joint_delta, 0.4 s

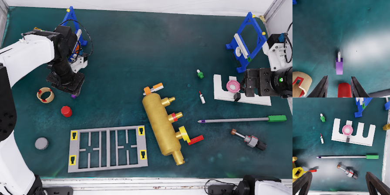R joints -3 71 75 -70 -1 -5, 271 -318 225, 40 0 -91, -1 -100 0, 93. L joints -10 113 80 -59 0 12, 348 243 40, -3 0 -100, -38 -92 1, 35. Camera -14 21 724, 44 -5 -90, -2 -100 5

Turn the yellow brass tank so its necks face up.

L500485508493498500501
